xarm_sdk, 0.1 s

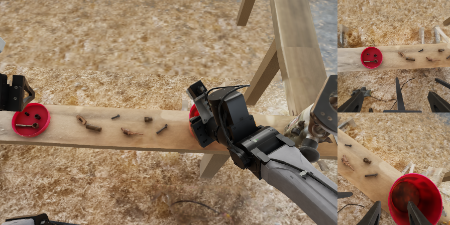R 337 -56 155, 53 40 -74, 64 -77 4, 39. L 277 360 307, 44 1 -90, 3 -100 0, 92. Camera 61 -11 766, 42 6 -91, 12 -99 -1
right.set_servo_cartesian([337.1, -55.7, 155.1, 176.5, -41.7, 42.0])
right.set_gripper_position(359)
left.set_servo_cartesian([276.9, 359.8, 307.4, 179.8, -26.0, 1.5])
left.set_gripper_position(850)

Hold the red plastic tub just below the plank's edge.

right.set_servo_cartesian([341.1, -44.6, 145.5, 177.0, -43.8, 45.2])
right.set_gripper_position(354)
